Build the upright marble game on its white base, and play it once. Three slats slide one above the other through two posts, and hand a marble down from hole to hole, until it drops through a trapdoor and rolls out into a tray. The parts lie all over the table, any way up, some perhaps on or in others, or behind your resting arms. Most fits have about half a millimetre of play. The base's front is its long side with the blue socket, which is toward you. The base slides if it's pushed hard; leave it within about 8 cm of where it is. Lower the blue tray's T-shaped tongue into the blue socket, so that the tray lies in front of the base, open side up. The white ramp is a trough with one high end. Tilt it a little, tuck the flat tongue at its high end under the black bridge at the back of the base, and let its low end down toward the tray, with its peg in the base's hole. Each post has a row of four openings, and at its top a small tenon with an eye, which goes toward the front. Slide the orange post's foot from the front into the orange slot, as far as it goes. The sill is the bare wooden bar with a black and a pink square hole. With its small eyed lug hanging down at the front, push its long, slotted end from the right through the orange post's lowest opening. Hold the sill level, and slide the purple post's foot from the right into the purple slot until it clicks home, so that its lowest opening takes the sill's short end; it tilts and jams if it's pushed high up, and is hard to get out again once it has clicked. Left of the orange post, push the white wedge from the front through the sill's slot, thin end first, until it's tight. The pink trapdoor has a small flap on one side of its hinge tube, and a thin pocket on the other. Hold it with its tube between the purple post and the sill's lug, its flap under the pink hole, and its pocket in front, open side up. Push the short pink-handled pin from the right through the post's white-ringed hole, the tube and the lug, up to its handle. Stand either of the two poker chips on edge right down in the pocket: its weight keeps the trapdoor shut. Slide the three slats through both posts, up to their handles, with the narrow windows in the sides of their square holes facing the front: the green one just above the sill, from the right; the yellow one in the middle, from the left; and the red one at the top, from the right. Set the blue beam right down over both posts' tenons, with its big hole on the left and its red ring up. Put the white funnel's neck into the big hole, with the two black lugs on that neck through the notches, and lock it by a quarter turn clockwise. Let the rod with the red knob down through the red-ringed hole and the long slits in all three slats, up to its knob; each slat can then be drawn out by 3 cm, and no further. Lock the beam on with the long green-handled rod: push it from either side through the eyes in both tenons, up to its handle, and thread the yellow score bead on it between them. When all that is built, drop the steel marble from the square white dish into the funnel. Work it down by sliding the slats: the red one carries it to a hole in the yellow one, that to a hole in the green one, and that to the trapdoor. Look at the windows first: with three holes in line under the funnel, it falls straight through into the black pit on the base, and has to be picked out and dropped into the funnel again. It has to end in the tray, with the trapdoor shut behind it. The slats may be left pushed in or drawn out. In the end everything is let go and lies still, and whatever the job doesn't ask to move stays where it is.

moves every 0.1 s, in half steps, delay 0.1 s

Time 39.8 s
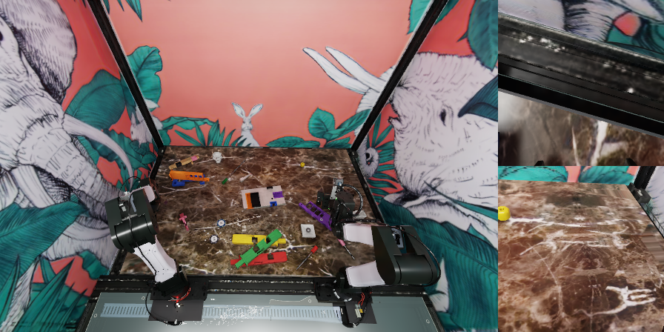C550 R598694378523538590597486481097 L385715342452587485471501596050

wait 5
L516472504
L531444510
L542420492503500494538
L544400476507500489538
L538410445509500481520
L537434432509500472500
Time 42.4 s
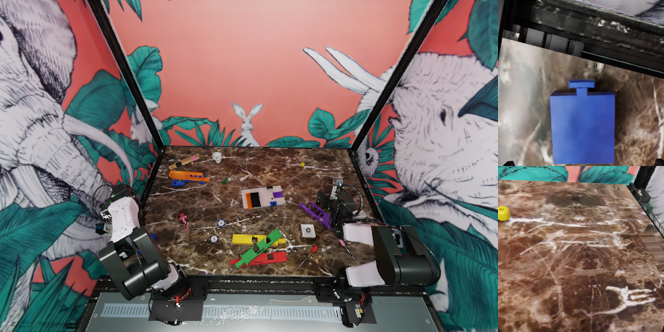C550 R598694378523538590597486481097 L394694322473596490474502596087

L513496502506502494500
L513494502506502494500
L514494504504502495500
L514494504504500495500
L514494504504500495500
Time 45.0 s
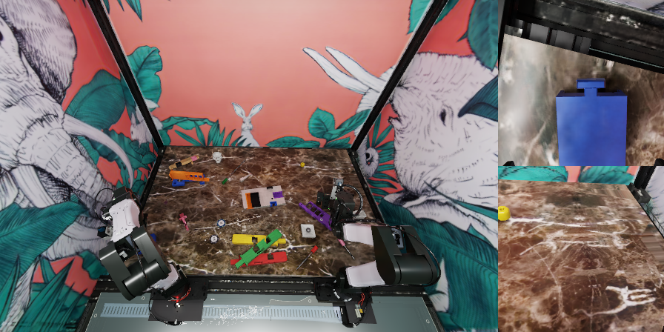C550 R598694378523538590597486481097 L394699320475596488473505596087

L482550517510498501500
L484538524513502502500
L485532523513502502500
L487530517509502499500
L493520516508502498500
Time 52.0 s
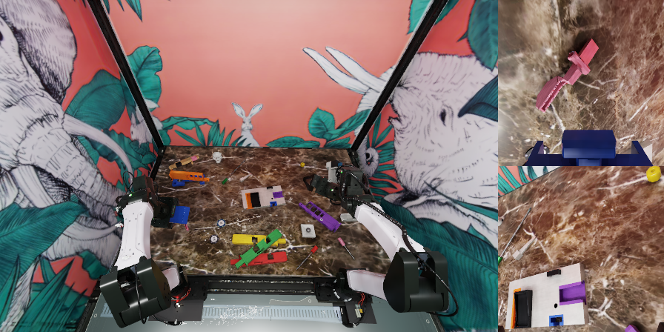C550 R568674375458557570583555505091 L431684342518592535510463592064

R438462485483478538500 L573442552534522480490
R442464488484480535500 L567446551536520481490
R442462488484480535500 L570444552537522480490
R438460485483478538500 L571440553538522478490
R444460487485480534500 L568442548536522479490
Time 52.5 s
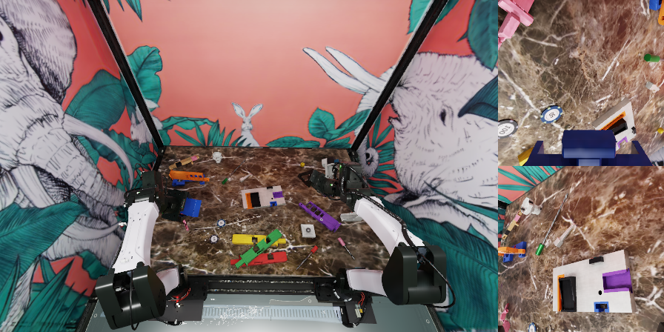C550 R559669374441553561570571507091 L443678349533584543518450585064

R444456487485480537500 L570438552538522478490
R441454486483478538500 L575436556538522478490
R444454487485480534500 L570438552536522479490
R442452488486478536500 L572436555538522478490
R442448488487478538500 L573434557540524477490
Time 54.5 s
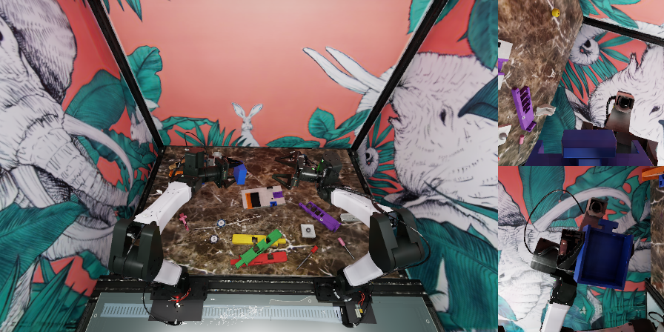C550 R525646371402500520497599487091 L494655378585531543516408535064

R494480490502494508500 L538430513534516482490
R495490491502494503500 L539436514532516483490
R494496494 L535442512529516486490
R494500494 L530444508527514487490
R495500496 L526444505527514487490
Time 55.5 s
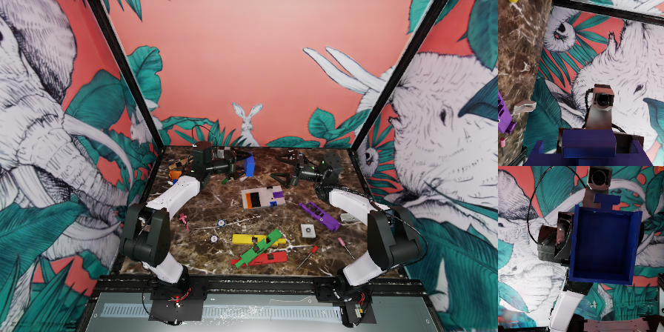C550 R524642370402496518493599487091 L502649383591518537510403523064

R495500496 L511458496521508492490
R496500498 L509460495519506493490
R495500499 L509462495518506494490
R495500499 L509464495518506494490
L509464495518506494490
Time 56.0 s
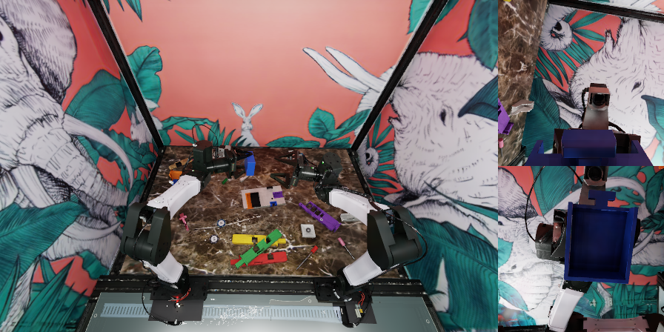C550 R524643370402495517493599487091 L503648383592516537509403521064

L509464495518506494490
L509464495518506494490
L509464495518506494490
L509466495516506495490
L505472497513504495490
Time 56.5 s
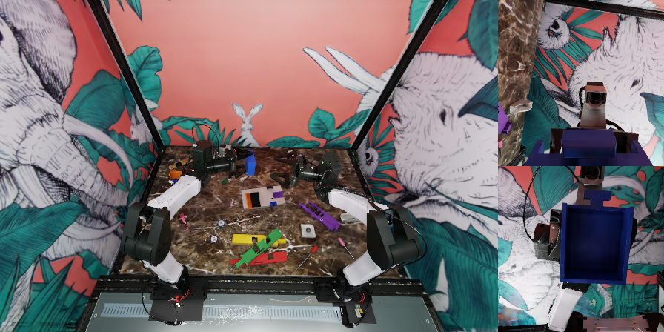C550 R524643370401496517493599487091 L504647383592514536508402518064

L503480498510502497490
L501488497506502499490
L501492497
L499492498
L499494498
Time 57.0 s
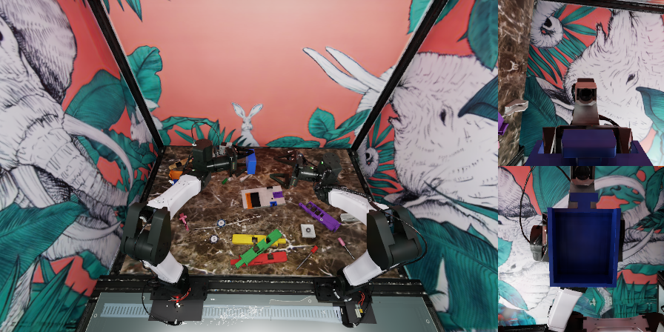C550 R523643370401496516493599487091 L504645383593512535507401515064

L499494498
L499496498
L499496498
L500496500
L500496500
L499496498
L500496500
L499496498
L499496498
R471502506498502501500 L500496500
R445502509 L500496500
R429502514497504502500 L499494498
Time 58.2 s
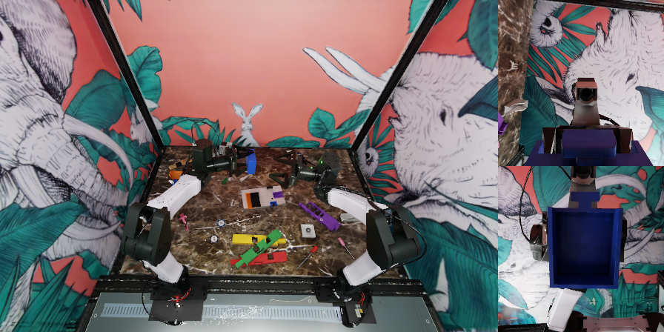C550 R521643369401495515493599487091 L504644383593512535507401515064

R438502518497508502500 L500494500
R468502521497512502500 L499496498
R477500520497512502500 L499496498
R480498521498510501500 L499496498
R473496518498508501500 L499496498
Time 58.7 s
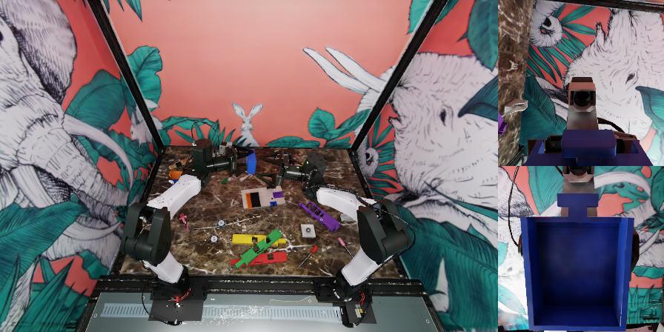C550 R510643370401495515493599486091 L504644383593512535507401515064

R480500514497506499500 L500496500
R487504513497506499500 L499496498
R489506513496506498500 L499496498
R485508514496504498500 L500496500
R484508512496504498500 L500496500
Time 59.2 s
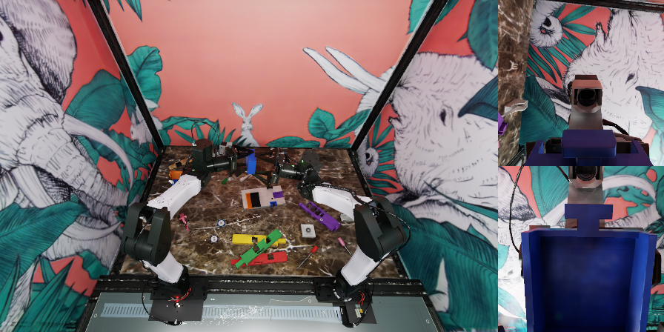C550 R506642372402494516492599487091 L504644383593512535507401515064

R483508510496504498500 L499496498
R485508511496504498500 L500496500
R492508510496504498500 L499496498
R496510509496504498500 L499496498
R501510509496504498500 L499496498
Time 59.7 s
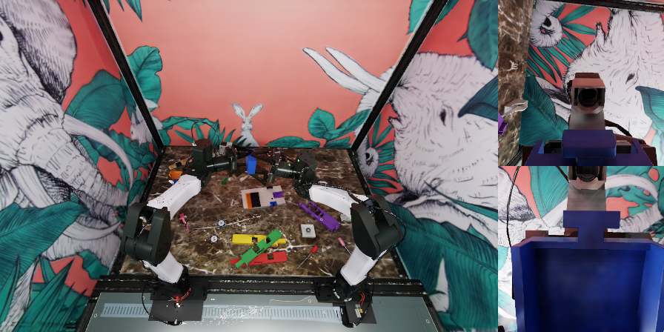C550 R503641372402494516491599487091 L504644383593512535507401515064

R501510506496504498500 L500496500
R501510506496504498500 L500496500
R501510506 L500496500
R501510506 L500496500
R501510506 L500496500
R501510506 L500496500
R501510506 L499496498
R500508504 L499496498
R500508504
R501506502
hold
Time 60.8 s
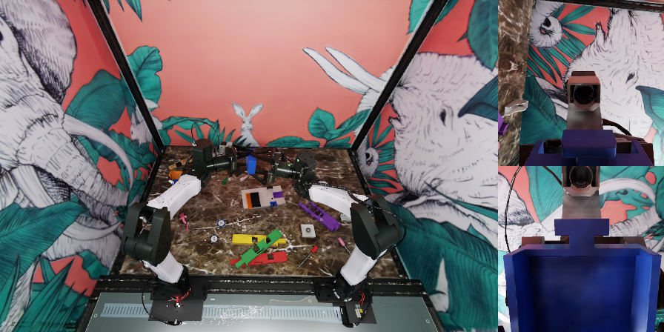C550 R503642373402495518492599485091 L504644383593512535507401514064

hold
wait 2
R500502500500500500460
R500502500500500500460
R500502500500500500479
R500500500500500500487
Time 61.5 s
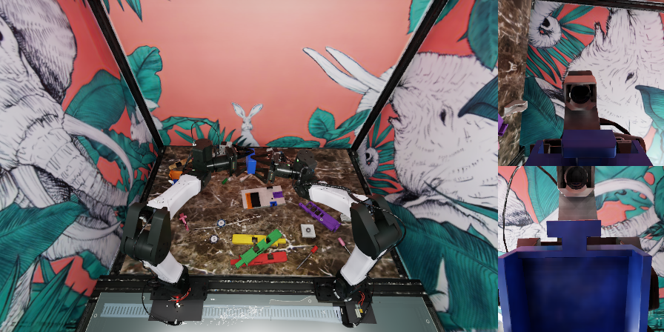C550 R503642373402495518492599485064 L504644383593511535507401513064

R500500500500500500487
R500500500500500500487
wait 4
L500500500500500500516
L500500500500500500516
L500500500500500500512
L498504501
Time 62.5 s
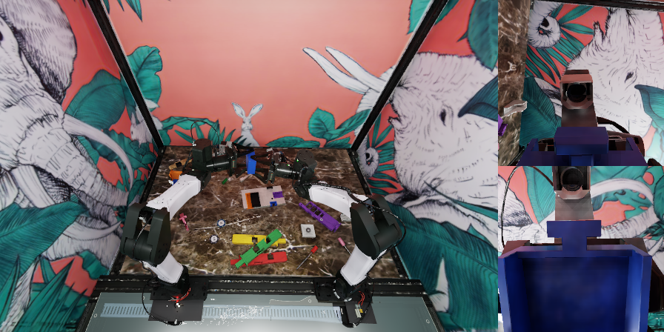C550 R503643373402495518493599485064 L504643382593511535507401512078

L499508503
L499508503
L499508503
L499508503
L499508503
L499508503
L499508503
L499508503
L499508503
L501508502
L501508502
L501508502
L499508503
L499508503
L501508502
L501508502
L501506502
L499506503
L501508502
L501508502
L501508502
L499508503
L501506502
L501508502
L501508502
L499506503
L501506502
L478504494
L454502485
L436500475
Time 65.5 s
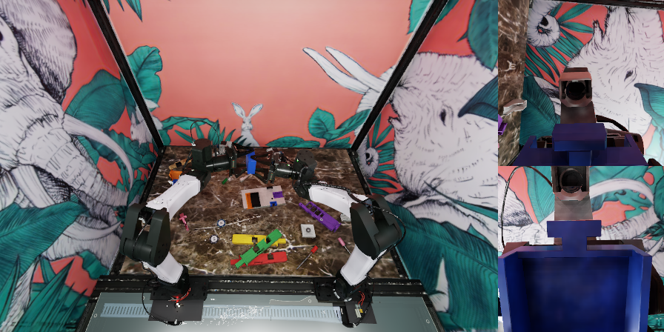C550 R503643373402495518492599485064 L503644382593511534507401512078

L428488468
R510520494504500484490 L456484468
R521540488507498468490 L481490476
R529558483508496454490 L498502485496504500500
R534560475509494448490 L502508487493504500500
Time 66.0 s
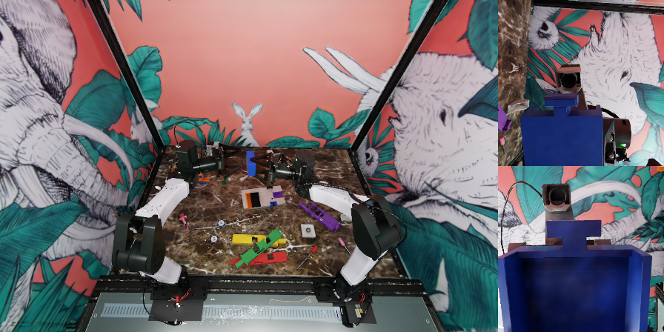C550 R503647372402503518500599487064 L493641380593510536506401510078

R540562477510494446490 L501508490493502500500
R541568476509494444490 L500506493494502501500
R542576473507494440490 L500504493
R546578471507494440490 L500504493
R547578470507494440490 L501500495
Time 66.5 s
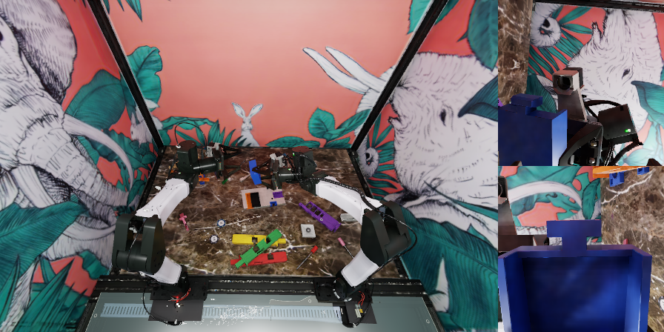C550 R508658369407533517532595494064 L493642379593510535507401512078

R548574467507494440490 L500500496
R548570467507494440490 L500500496
R549566469509494441490 L500498496
R547566465508492442490 L501498495
R544564465507492440490 L501498495
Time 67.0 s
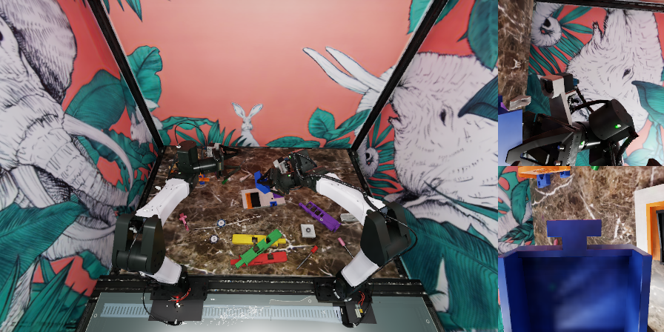C550 R516672367424562518563578500064 L493643379593511535507401512078

R545562466507492440490 L500498496
R546562468508492442490 L500498496
R550566471507494440490 L500498496
R551570472504496440490 L500498496
R553574471503496438490 L500498496
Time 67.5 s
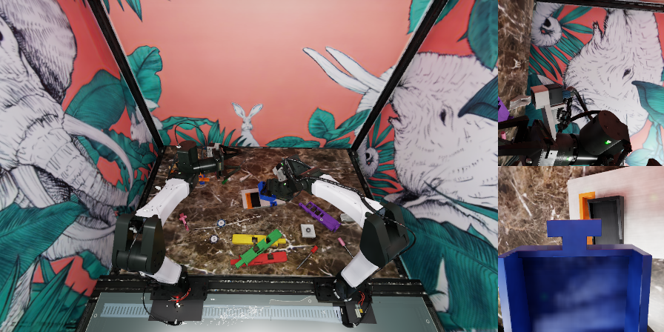C550 R522682362447582521585552509064 L493643379593511535507401512078

R553580469501496439490 L500498496
R558586468500498437490 L501496497
R560588467499498438490 L501494497
R554574470496500449490 L501492497
R548566474495502459490 L501492497
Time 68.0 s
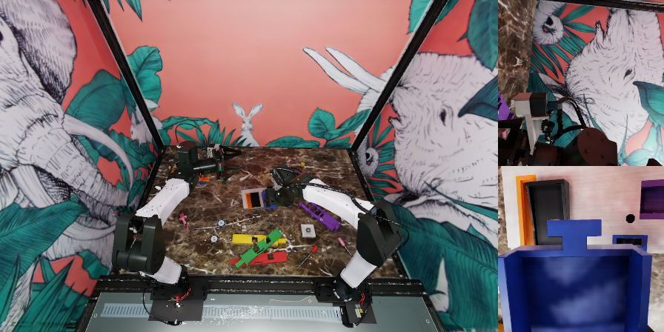C550 R527693359474593526596523514064 L493643379593512535507401514078

R542558477495502468490 L501492497
R535556477494502474490 L499492498
R532554479493500476490 L499492498
R525546483493500481490 L499492498
R522542482494500482490 L501492497
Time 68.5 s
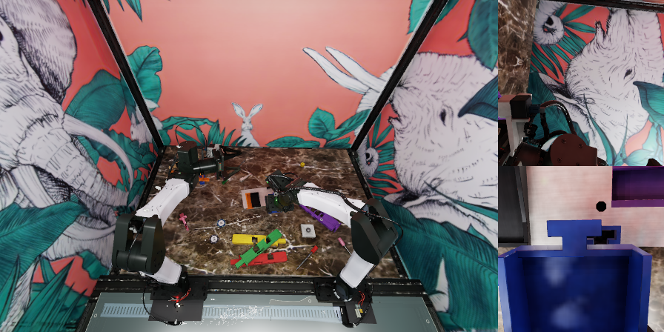C550 R531700358487595528599509515064 L493644378593512534507401514078

R522540482493500483490 L501492497
R523542480493500483490 L501492497
R523542480493500483490 L499492498
R523536480492500486490 L499492498
R521528481492500486490 L500494500
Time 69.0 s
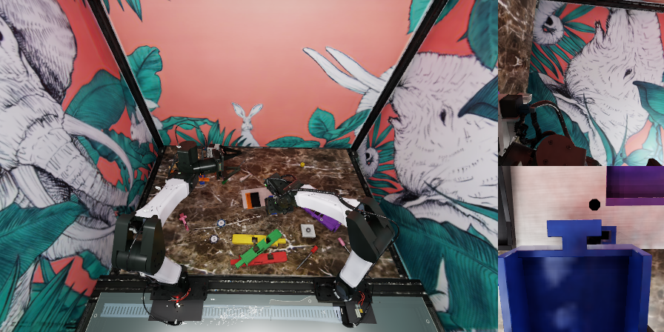C550 R532703358491595529599505515064 L493643378593512534507401514078

R519524482491502489490 L500494500
R519524482491502489490 L500496500
R519524482491500489490 L500496500
R518524480491500489490 L500496500
R518524480491500489490 L500496500
R518524480489500490490 L500496500
R518524480489502490490 L500496500
R518524480489502490490 L500496500
R518524480489502490490 L500496500
R519522482489502490490 L500496500
R518522480489502490490
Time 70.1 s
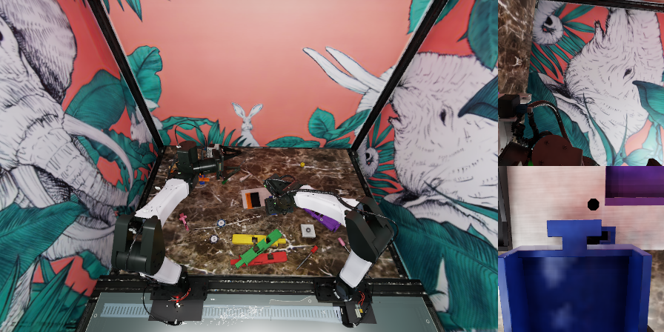C550 R532704358492595529599503515064 L493643378593511535507401514078

R519520482492502491490
R519516482492502491490
R518516483492500491490
R518514483493500492490
R517514481493502492490
R517514481491502493490
R516514484493500492490
R516512484493500492490
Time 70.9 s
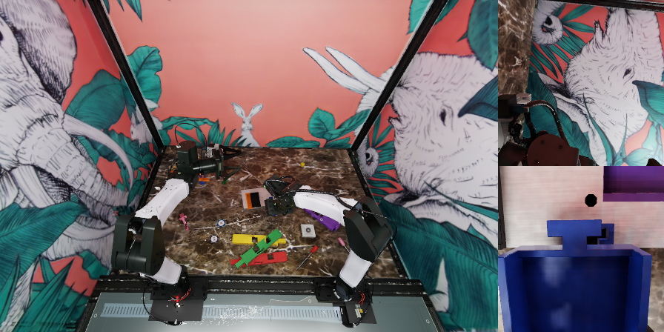C550 R532705358493596529599502515064 L493643378593511535507401513078

R516512484493502492490
R516512484493502492490
R516512484493502492490
R516512484491500493490
R516518484491502493490
R515524486491502493490
R515524486491502493490
R515528489491502493490
R514528492494502494490
R513526495495502496490
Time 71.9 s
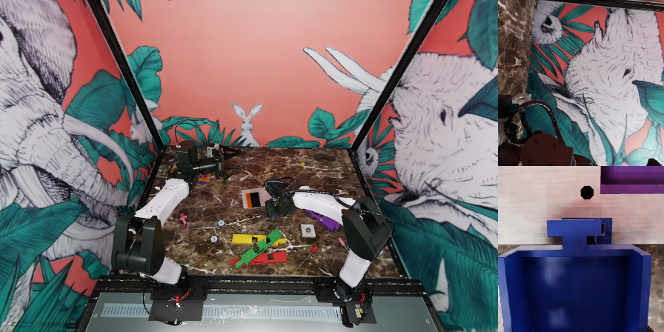C550 R533707357495596527599501515064 L493643378593511535507401513078

R511520496495502496490
R510514497
R510510497
R510508497
R510508497
R510508497
R510508497
R510508497
R509508495
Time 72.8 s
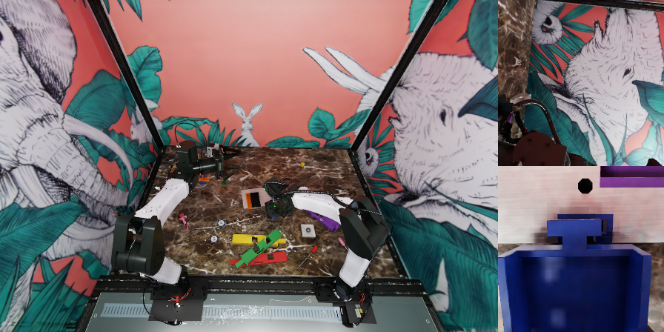C550 R533709356496597526599500515064 L493643378593511535507401513078

R507506496
R507504496
R507504496
R504504495
R504504495
R504504495
R505504497
R507504496
R505504497
R504502495
R504502495
R504502495
R505502497
R505502497
R505502497
R504502495
R508502498
R509502499500502500490
R509502499
R507502500
R502496503
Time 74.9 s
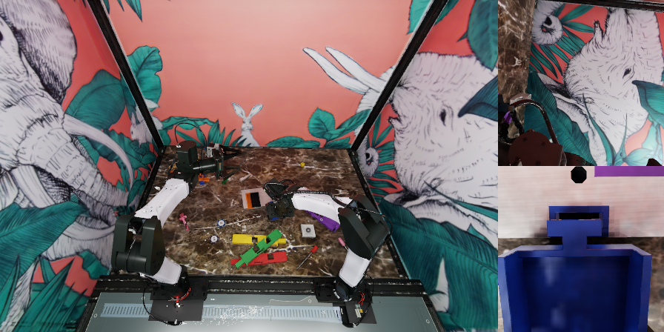C550 R535710355497597524599499515064 L493643378593511535507401513078

R501494506
R501494506
R500494507
R499494505
R499494505
R499494505
R500494504
R499494505
R500494504
R499494505
R499494505
R499494505
R499494505
R499494505
R500494504
R500494504
R499494503
R499496503
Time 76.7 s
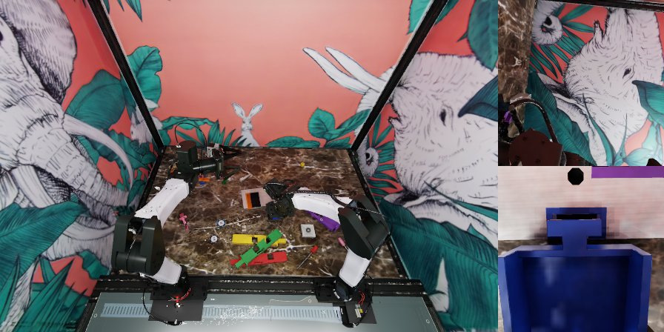C550 R535710356497597525599500514064 L493643378593511535507401513078

R499496503
R499494503
R501496502
R501496502
R501498502
R500500500
R500502500500500500490
R500504500
R501506502499500498490
R501508502
R501508502
R500508500
R500508500
R500506500
R500506500
R500506500
R500506500
R500506500
R500506500
hold
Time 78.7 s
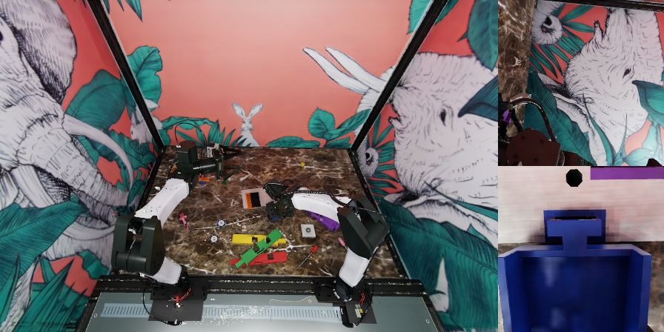C550 R535711356497597525599499514064 L493643378593511535507401513078

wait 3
R500506500
R500512500
R499514498
R501518497501500502490
R501520497
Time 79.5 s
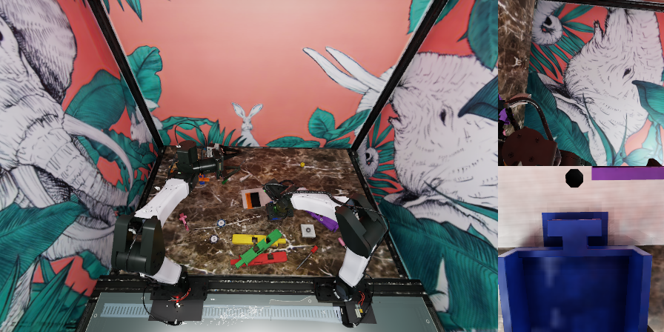C550 R535713356498597525599499514064 L493642378593511535507401513078

R501518497
R499512498
R499506498
R501504497
R501504497
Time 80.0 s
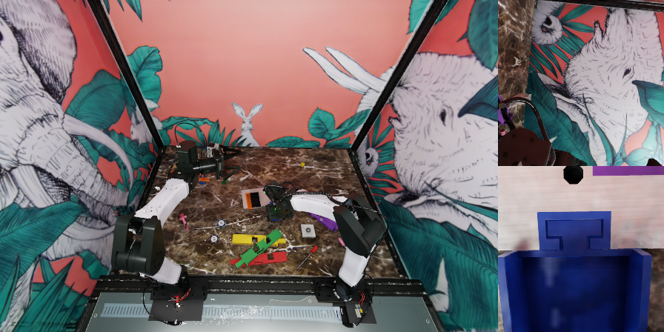C550 R535715356497597525599499514064 L493642378593511535507401513078

R501504497
R501504497
R501504497
R501504497
R501504497
R500500500
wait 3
R500500500500500500514
R500500500500500500512
R500500500500500500509
hold
hold
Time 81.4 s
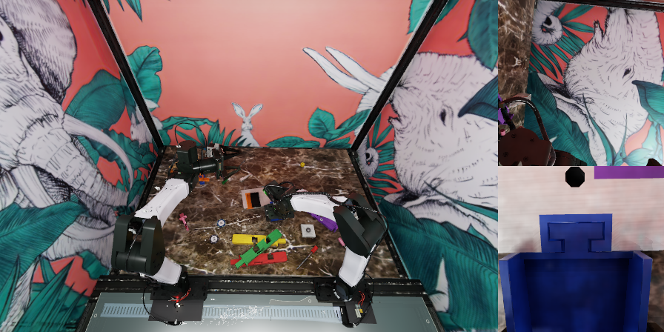C550 R534715357497597526599500514075 L493642378593511535507401513078

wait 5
R502476492
R503452485
R504428479
R499404482
R519412493508518505500
R544436495506532503500
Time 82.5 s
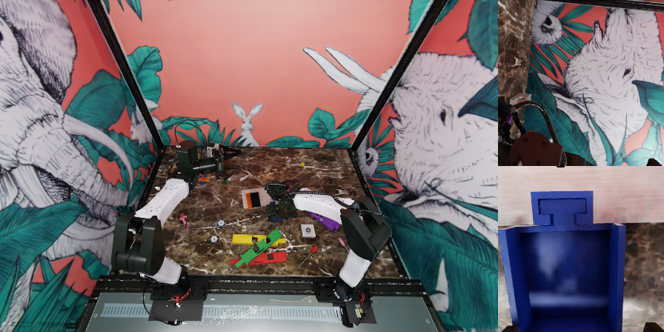C550 R537708354498597524599498513075 L493642378593511535507401513078

R567462495503544501500
R581476496502550499500
R589480497502554499479
R586476496503554501479
R582472498504554500489
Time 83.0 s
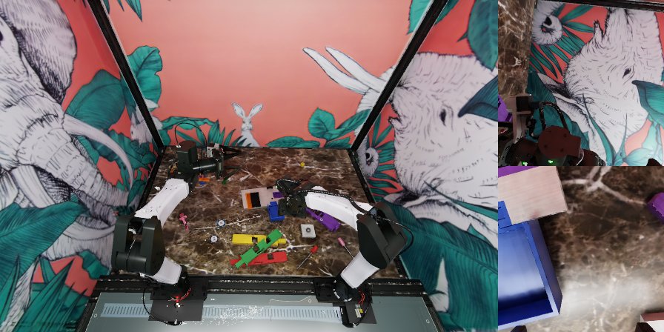C550 R549703354505597524599499487060 L493642378593511535507401513078

R582474498504554500500
R581476496504554500500
R585478494504554500500
R583476495504554500500
R583476495503554498500
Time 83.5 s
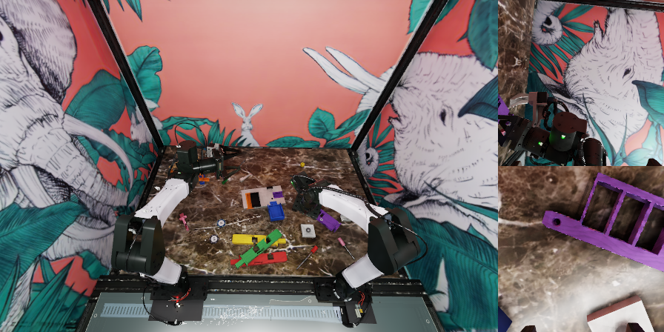C550 R565701354513597522589499454054 L493642378593511535507401513078

R582476494503554498500
R582478494503554498500
R582476494503554498500
R582474494503552498500
R580472495503552498500
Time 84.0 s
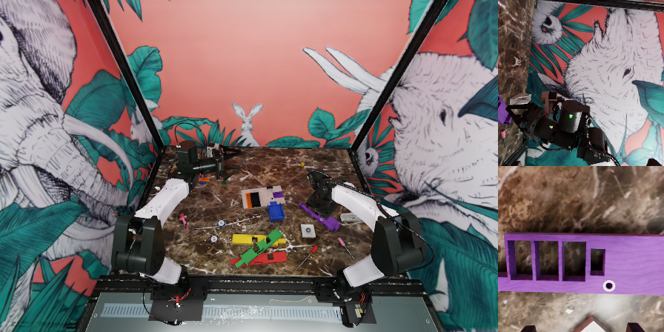C550 R581699355520597516568499426054 L493642378593511535507401513078

R578468498506552499500
R578464503508552498500
R577464506508552498500
R574468503507548496500
R564472502504542495500
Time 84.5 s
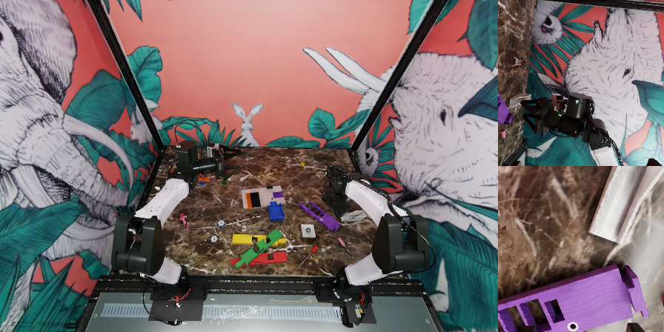C550 R597697354524597510539500408054 L493642378593511535507401513078

R553480499502536496500
R533482501501524497500
R528484500501520497500
R526482501501516497500
R529482502502518496500
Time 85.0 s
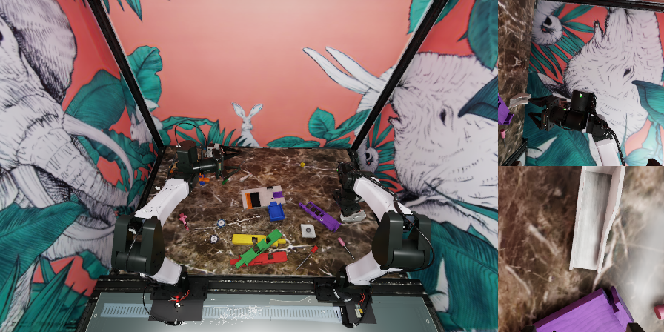C550 R605695354526596506521500402054 L493642378593511535507401513078

R527482503501516495500
R523484503501514495500
R523484503500514496500
R524482502501514497500
R522482501501512497500
